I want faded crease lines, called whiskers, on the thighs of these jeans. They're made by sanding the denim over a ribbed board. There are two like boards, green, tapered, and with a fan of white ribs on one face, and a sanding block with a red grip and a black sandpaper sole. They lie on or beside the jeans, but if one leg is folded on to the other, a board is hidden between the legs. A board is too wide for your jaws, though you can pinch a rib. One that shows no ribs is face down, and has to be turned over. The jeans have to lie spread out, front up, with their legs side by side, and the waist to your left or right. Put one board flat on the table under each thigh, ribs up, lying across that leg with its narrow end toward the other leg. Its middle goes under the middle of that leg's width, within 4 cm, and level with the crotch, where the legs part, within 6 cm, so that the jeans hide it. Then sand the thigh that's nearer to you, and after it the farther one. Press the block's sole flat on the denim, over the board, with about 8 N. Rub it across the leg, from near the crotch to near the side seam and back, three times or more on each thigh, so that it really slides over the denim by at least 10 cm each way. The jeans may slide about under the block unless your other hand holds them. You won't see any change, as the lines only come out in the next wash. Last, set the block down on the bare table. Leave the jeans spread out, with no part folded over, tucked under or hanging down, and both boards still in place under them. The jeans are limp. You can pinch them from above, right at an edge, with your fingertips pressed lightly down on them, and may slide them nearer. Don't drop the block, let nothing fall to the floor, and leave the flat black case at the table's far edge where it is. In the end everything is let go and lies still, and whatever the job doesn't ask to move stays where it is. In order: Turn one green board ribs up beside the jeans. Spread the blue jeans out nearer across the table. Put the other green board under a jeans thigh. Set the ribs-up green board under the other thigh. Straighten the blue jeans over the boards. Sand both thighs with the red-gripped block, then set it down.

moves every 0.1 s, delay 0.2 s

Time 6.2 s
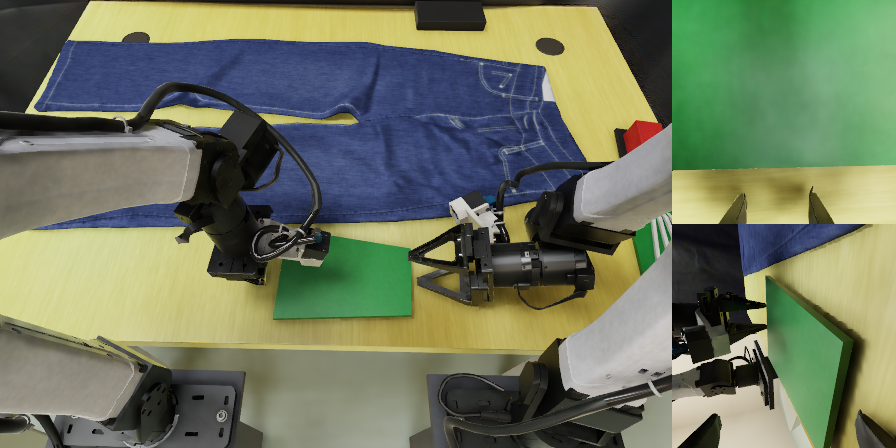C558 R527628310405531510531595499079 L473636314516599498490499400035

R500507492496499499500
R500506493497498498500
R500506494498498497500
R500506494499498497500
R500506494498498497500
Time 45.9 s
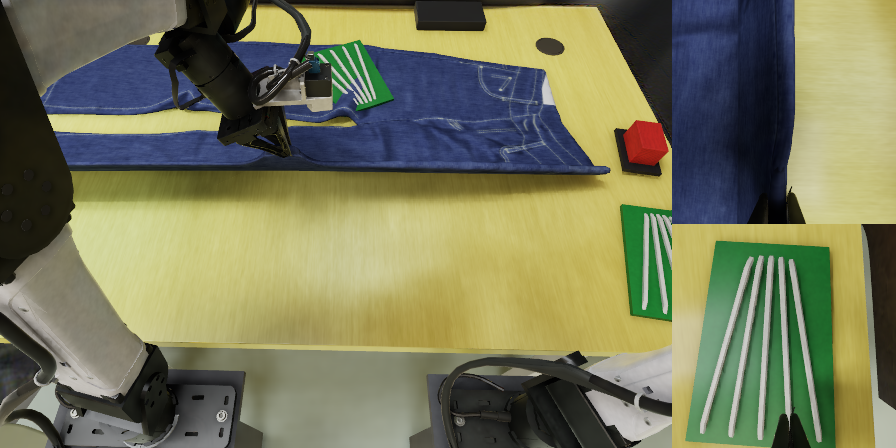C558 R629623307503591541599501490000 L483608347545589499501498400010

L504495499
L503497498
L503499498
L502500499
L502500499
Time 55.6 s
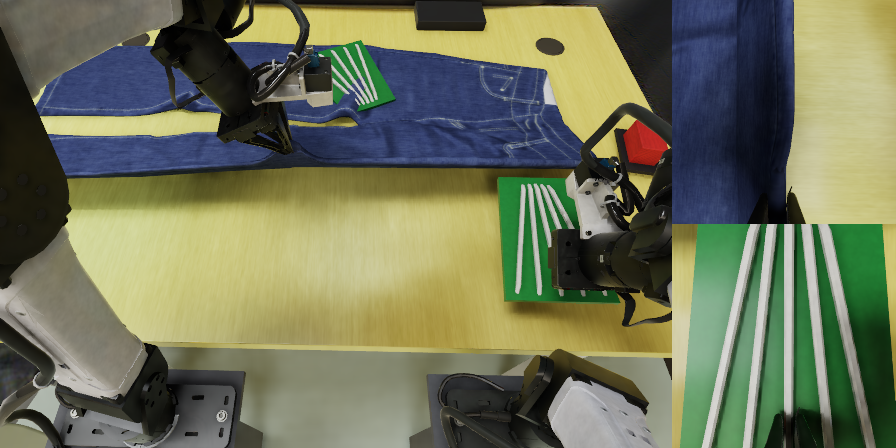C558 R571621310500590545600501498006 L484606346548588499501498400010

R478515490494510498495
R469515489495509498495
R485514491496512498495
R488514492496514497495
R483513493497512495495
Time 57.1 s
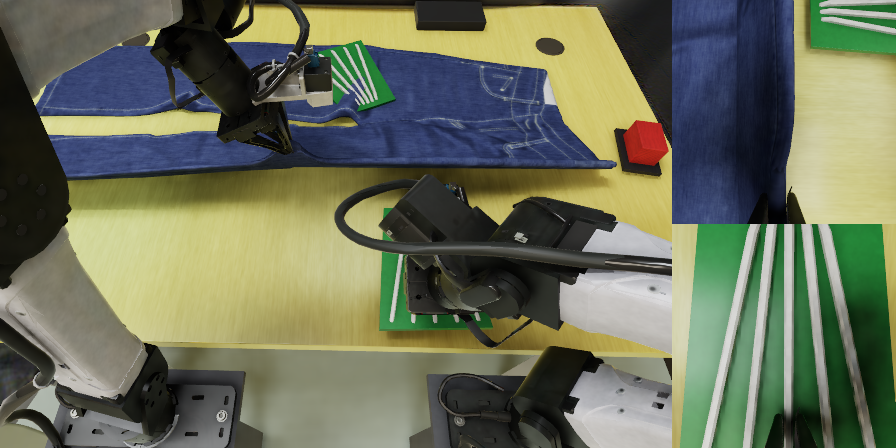C558 R530626303499594535600500502006 L484606346548588499501498400010

R479500510507507498495
R475500510507506497495
R469501509507505497495
R477501509507505497495
R487507513508505497495
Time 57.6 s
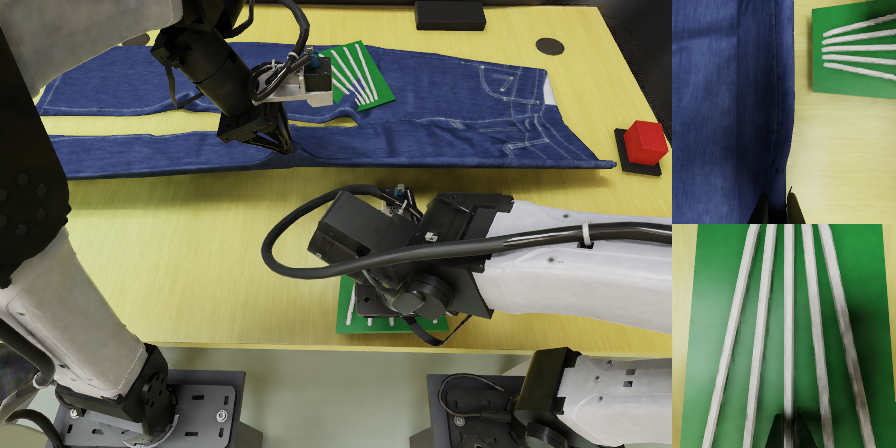C558 R516626302500594534600500502006 L484606346548588499501498400010

R493512517508505497495
R498514517507504496495
R501513515507504496495
R503511514507504496495
R506512513506504495495
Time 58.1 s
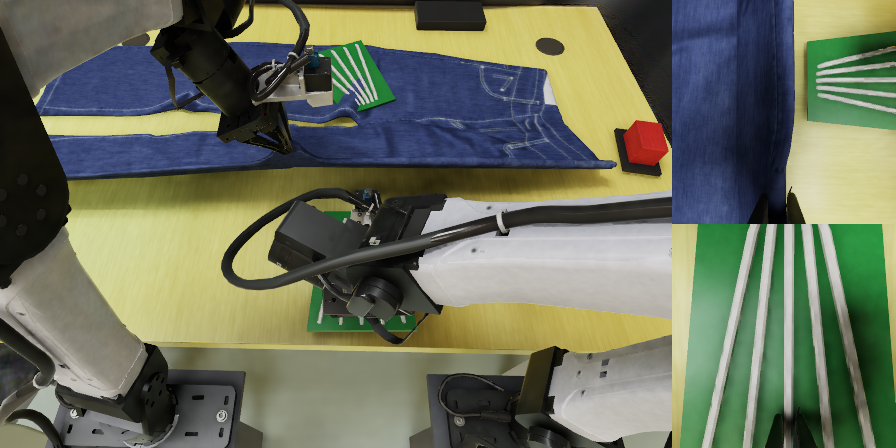C558 R508630304499594535600501500006 L484606346548588499501498400010

R510513512506504494495
R511513512506503494495
R513514511506503494495
R515515510505503493495
R518514509504503492495
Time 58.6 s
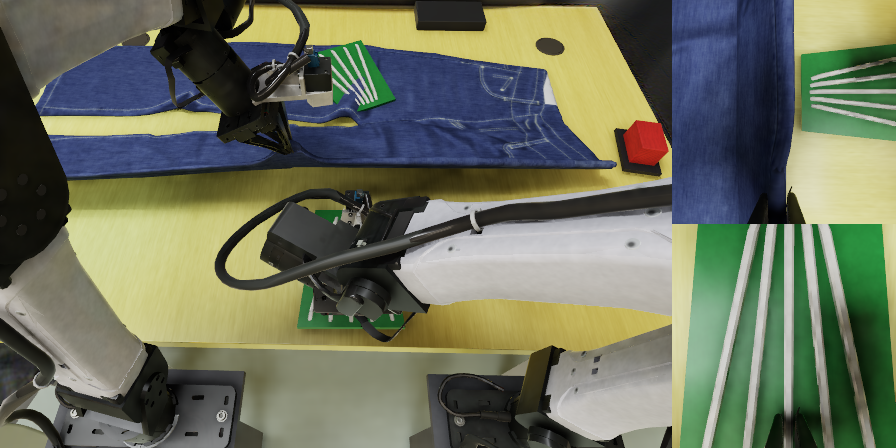C558 R505632305496593537600504500006 L484606346548588499501498400010

R518512508504503492495
R518510508505503492495
R517510507505503493495
R517510507505503492495
R517510507505502492495
R515507507504502493495
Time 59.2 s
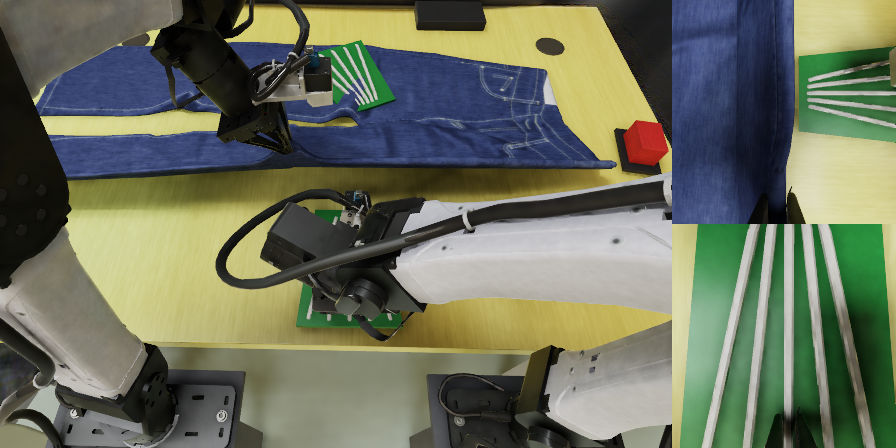C558 R505633306497593537600504500006 L484606346548588499501498400010

R510503506504502496495
R506502504502501497495
R503501502
R503501502
R503501502
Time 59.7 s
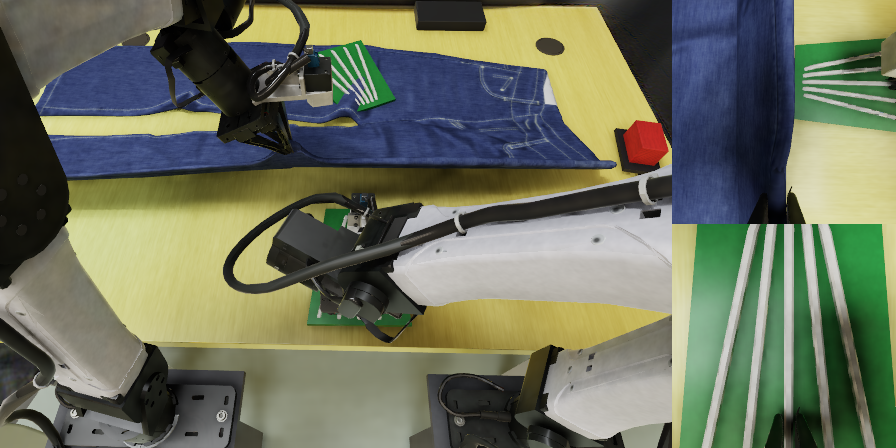C558 R508635307502592540600499498006 L484606346548588499501498400010

R502501502
R502501501
R502501501
R502501501
R502501501
R502500501
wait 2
R500499500500500500514
R500498500500500500511
R497495500500500501507
R492493498498499502500
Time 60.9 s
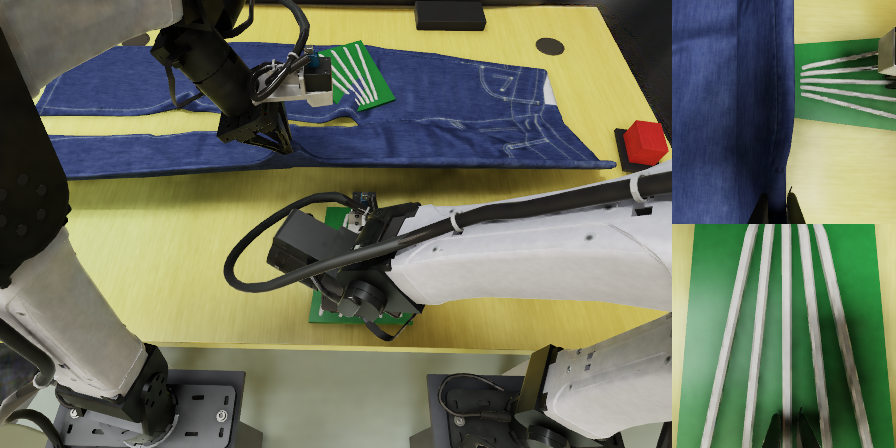C558 R509635309504591542600497497013 L484606346548588499501498400010

R489488498497499503500
R487483499497498504500
R486474499498499506500
R486466497498498507500
R484470497499499509500
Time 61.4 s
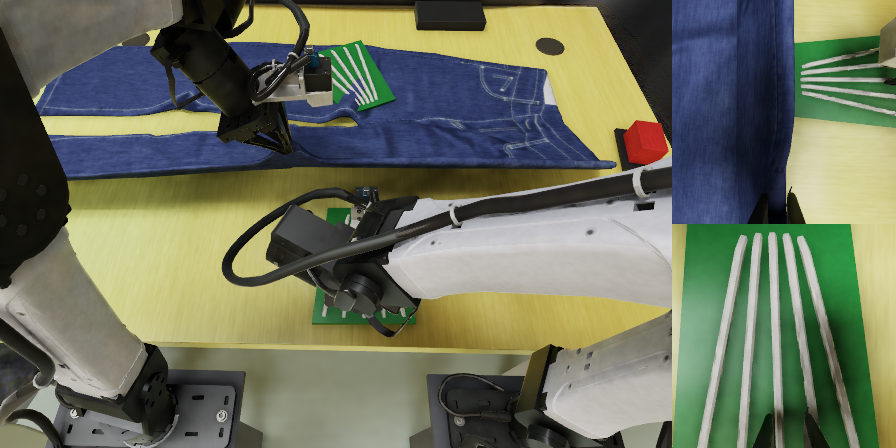C558 R512633309509590542600491496016 L484606346548588499501498400010

R482477499500499511500
R484486497499499509500
R486489496498499508500
R486489496498499508500
R486489496498499508500
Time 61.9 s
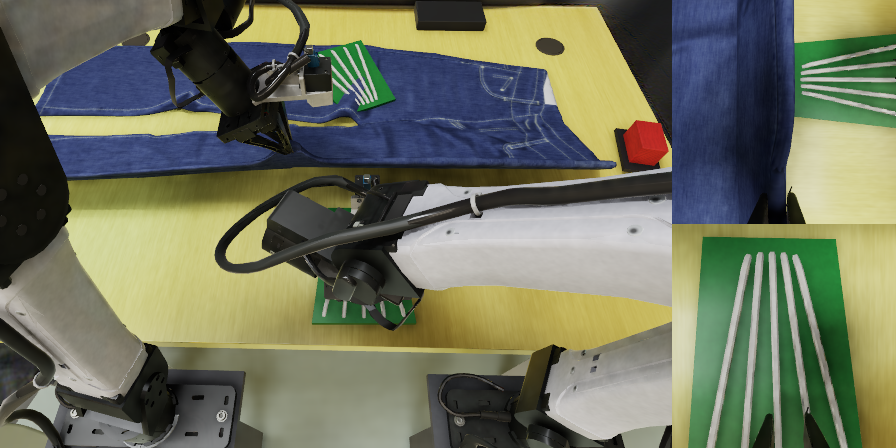C558 R511628309509590542600492497016 L484606346548588499501498400010

R487490496498499507500
R490495496498499505500
R494499496498499503500
R497500497
R498500498
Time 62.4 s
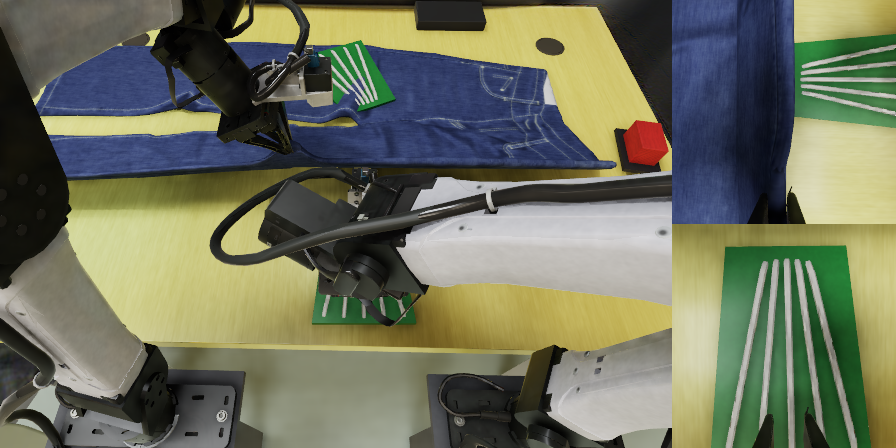C558 R509625309504591542600497497016 L484606346548588499501498400010

hold
hold
hold
R501485500501498500500
R502470500501496500500
R500457502502494501500
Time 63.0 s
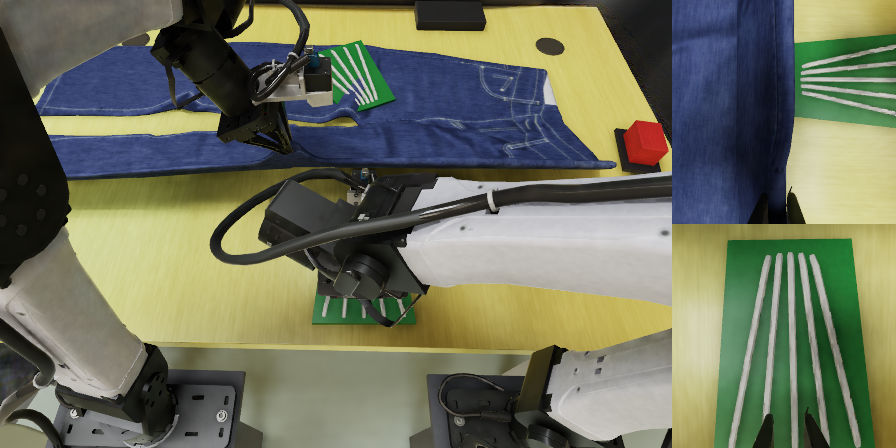C558 R509625309503591540600497497016 L484606346548588499501498400010

R498470503502495502500
R500472503501494500500
R505471502500493498500
R503461503501492499500
R500471504502494500500
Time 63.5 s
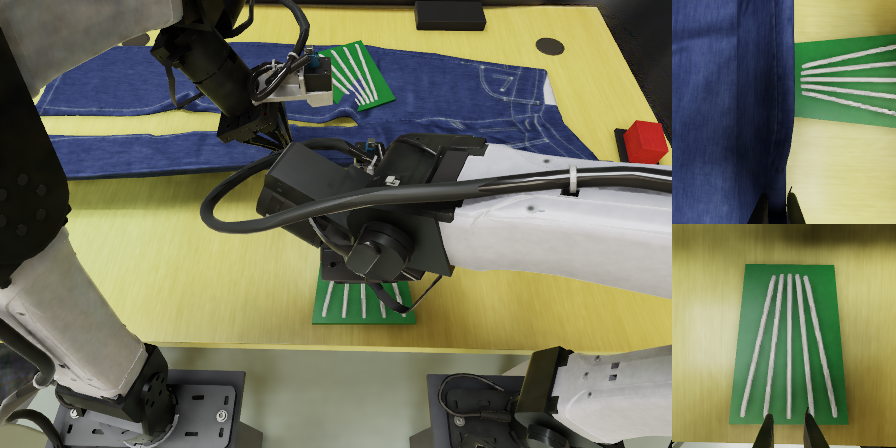C558 R509611308501591541600499501016 L484606346548588499501498400010

R505473507501494500500 L500500489
R512472509500494498500 L499500479
R515463511501492499500 L498500470
R519465515502491500500 L499497466
R525472518502490499500 L500495465
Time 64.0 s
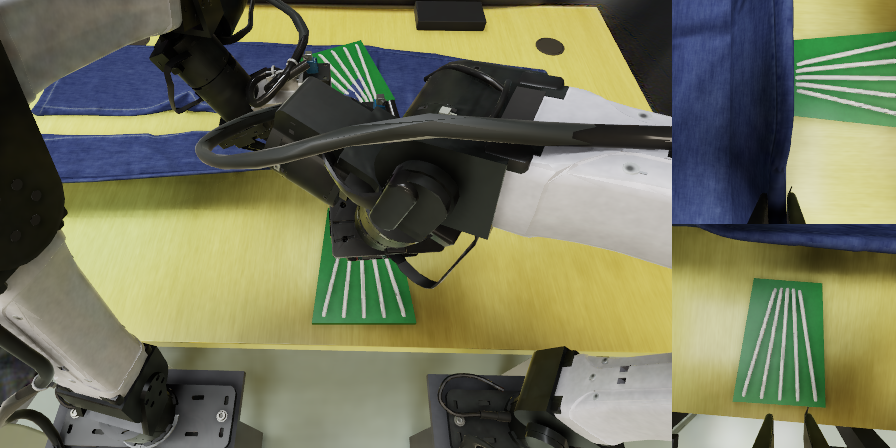C558 R512597309498591542600499507016 L483607344547588498501497400010

R529477519501489497500 L501497463501500499492
R531483520500488497500 L502497462
R532487521500487497500 L503498463
R533490521499486497500 L503498463
R519494513499487498500 L503499473498500497492
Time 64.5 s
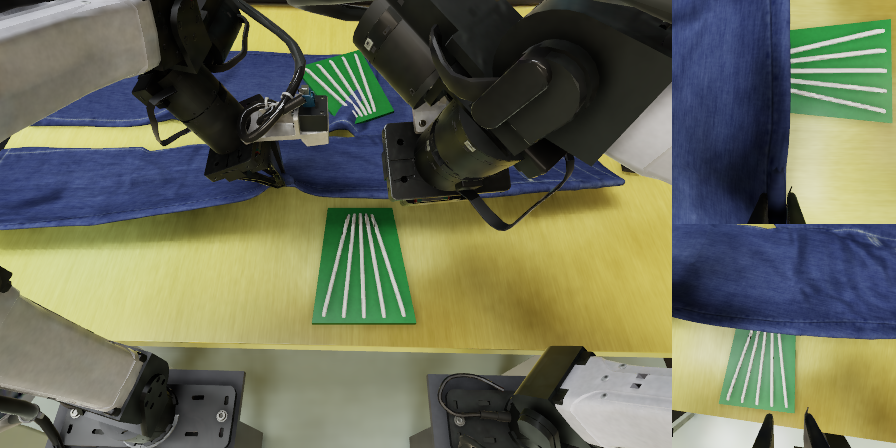C558 R523585317494590544599501512016 L482606331545589500500500400010

R518494514499486498500 L503499473498500497492
R522493517500487499500 L503500469497500497492
R530490522500488499500 L503500462497500497492
R518494515500488499500 L504499471498500497492
R517496515499487499500 L504502470497500497492
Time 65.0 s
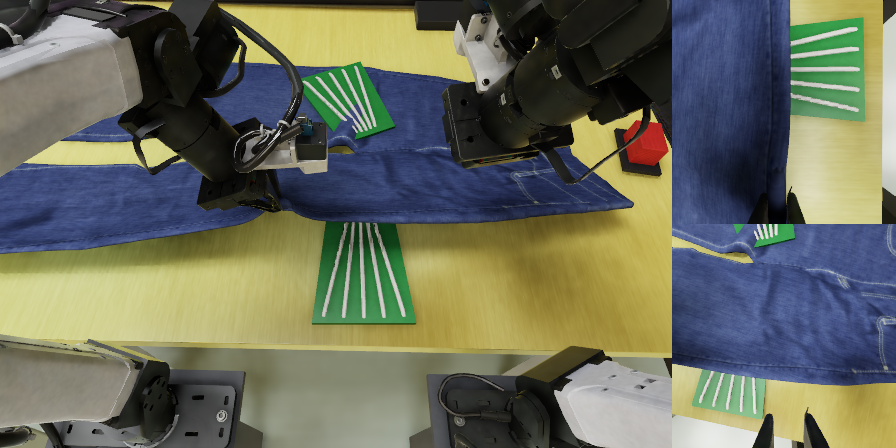C558 R536581325491589544598500519016 L482606322545589501499501400010

R522497518498487499500 L503507467497500498492
R530494523499488499500 L502509462497500497492
R518497516499488499500 L503505473498499497492
R505501508499489500500 L503514473497499497492
R497504503498492500500 L503524470497499497492
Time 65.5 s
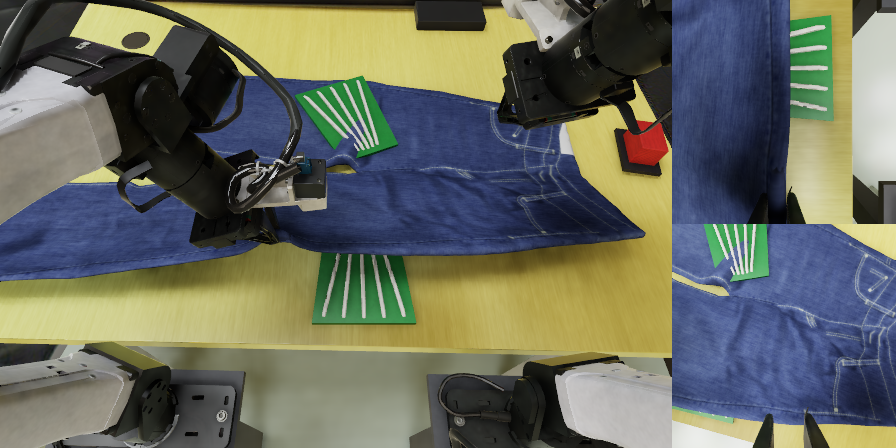C558 R548577332489589544597499525016 L482607311545589501498501400010

R499504503498495501500 L502524470496499497492
R500504503498497501500 L502526469496499497492
R500504503498498501500 L503529471497499496492
R500504502 L502526473496499497492
R500502502 L501525476496499497492
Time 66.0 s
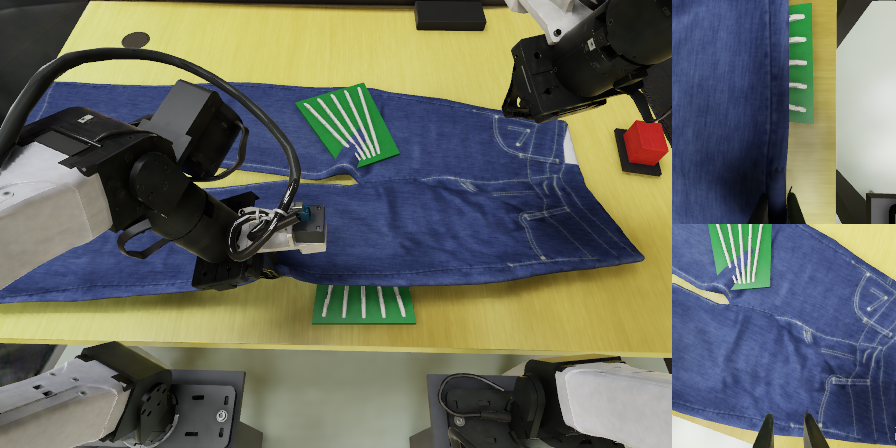C558 R548576333486589543595500532016 L482615303546589502499503400010

L502524480496499497492
L501524480496499498492
L501520482495500498492
L501518484496500498492
L501517486496500498492
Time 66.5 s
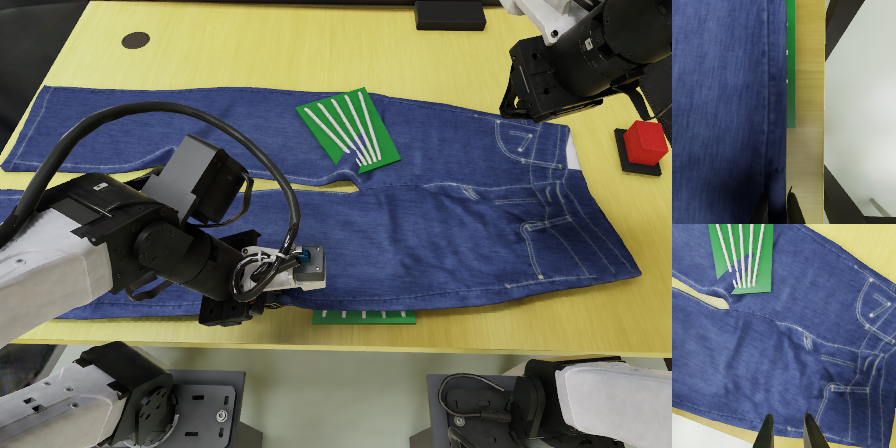C558 R548577334485590542594501533016 L482624297547588503500503400010

L501516485496500498492
L500516486495500499492
L499516486495501499492
L499516485495501499492
L499517485495501499492
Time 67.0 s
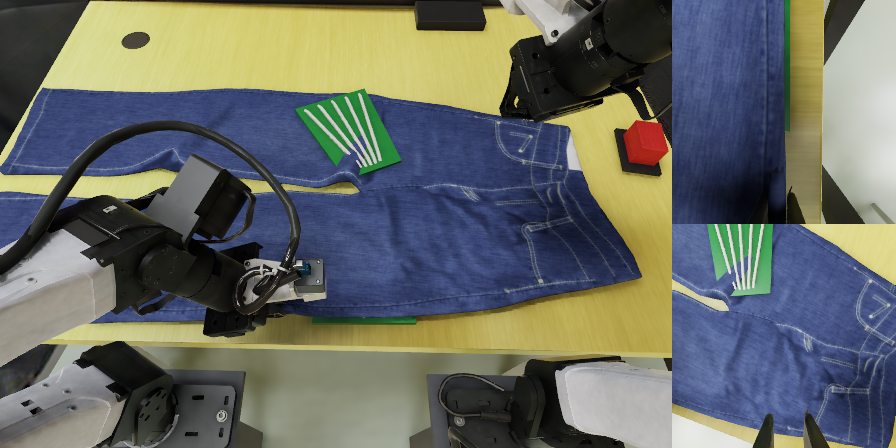C558 R548577334485590542594501533016 L482628296548587504501504400010

L499514485494501499492
L499512485494501500492
L499510485494501500492
L499510485494501500492
L499510486494501500492
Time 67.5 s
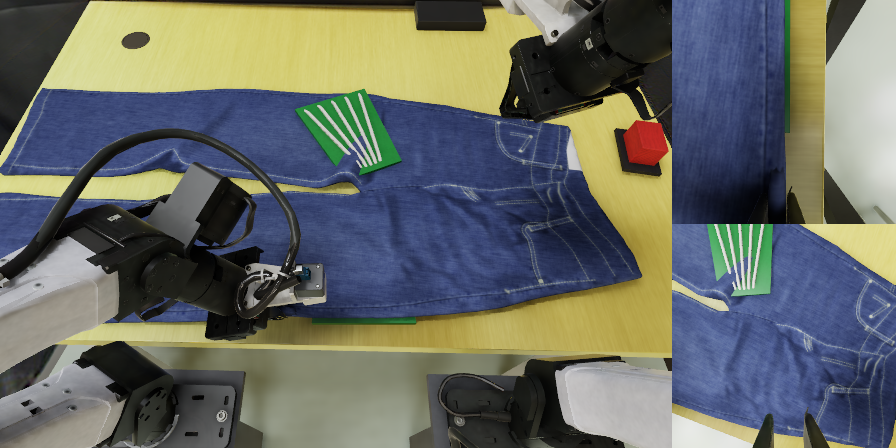C558 R548577334485590542594501533016 L482630296549587505501505400010

L499510486494501500492
L499508487495501500492
L499505491496501499492
L500503495
L499501498
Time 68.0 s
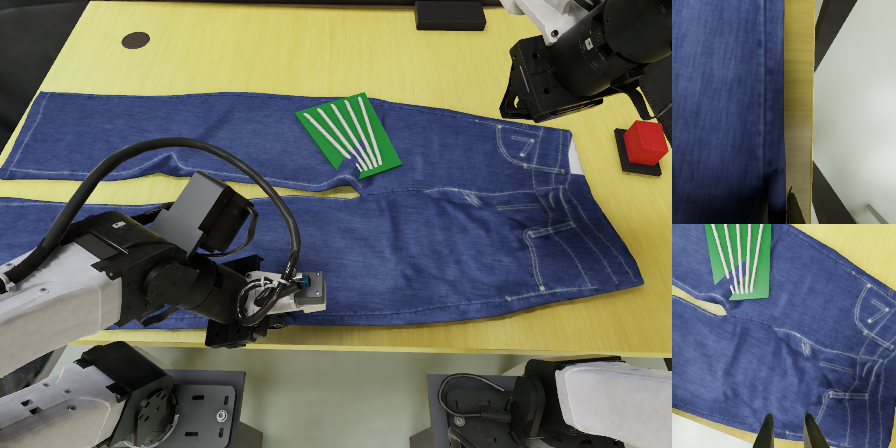C558 R548577334485590542594501533016 L482632294549587501501501400010

L499500499
hold
hold
L500500500501501500540
L501500500501501500540
L500500502501500500527
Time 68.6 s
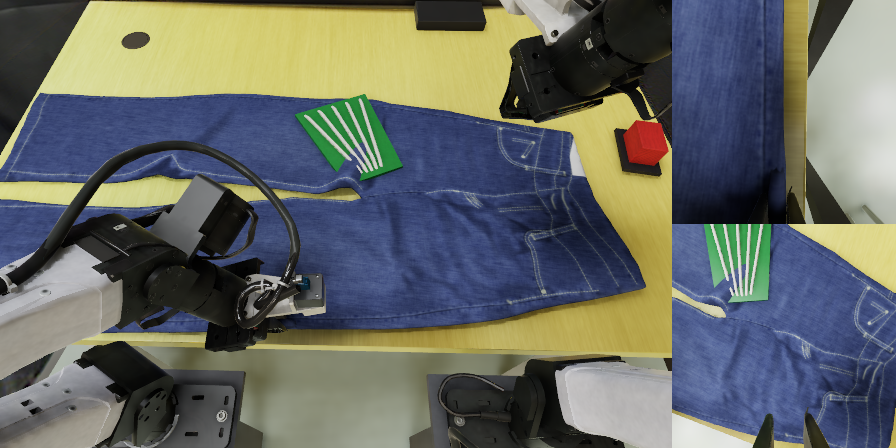C558 R548577334485590542594501533016 L482632292549587499500499400016

L499500505
L499500505
L499500504
L499500504
R492508509500499499500 L497486507502498501500
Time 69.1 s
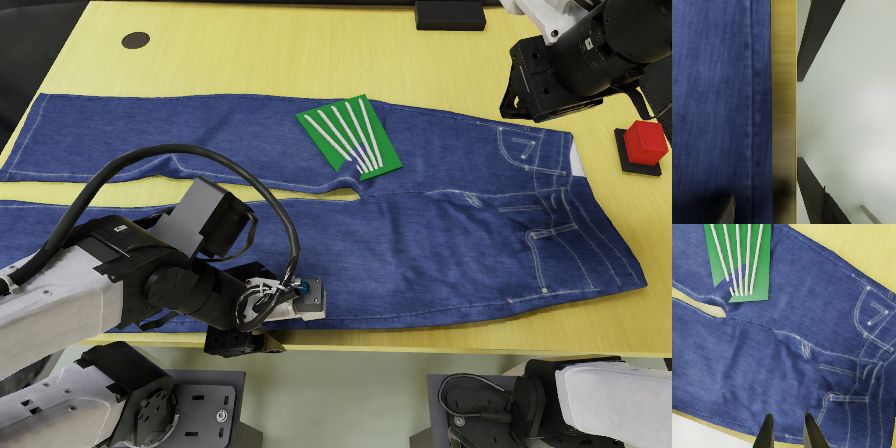C558 R548577334485590542594501533016 L483632291550586497499498400049

R484515519 L496471509502497501500
R477522527 L497457513503498500500
R482521516 L503462518506499498500
R483524514496500500500 L500472521506494498500
R480526517497500499500 L494481520503489499500
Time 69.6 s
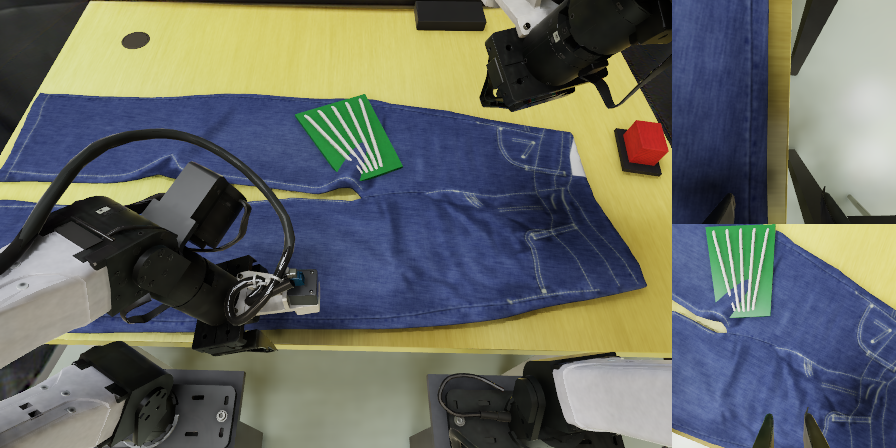C558 R543580341484589543594500535016 L480626291547588496501495400049

R474531523496499499500 L491480523502485500500
R481526513496500499500 L495482519502489499500
R482525513496501499500 L493483522502488500500
R479522517 L489484524501485500500
R474528523497500499500 L486483528500483501500
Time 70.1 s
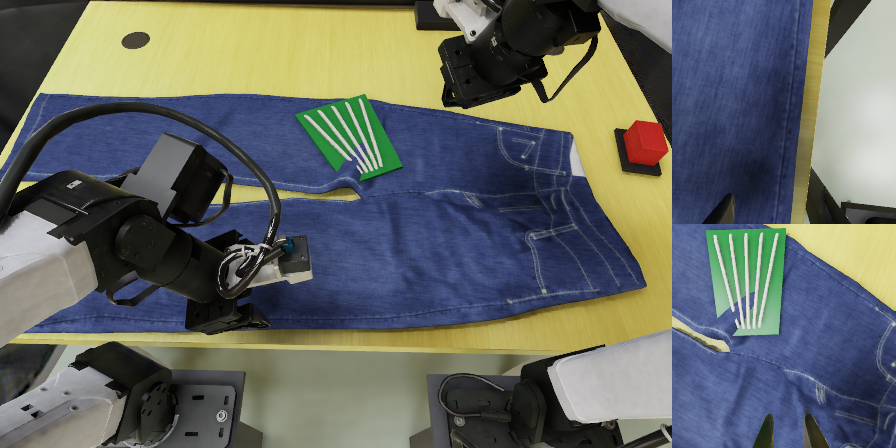C558 R536587349484590541593500536016 L478622297547588502512496401049

R481521516 L491486521501487500500
R481515518 L490486521501487500485
R477513523502500500500 L487485523500485500485
R472518528501499500500 L484483528500483501492
R479517517 L489485522501488501500
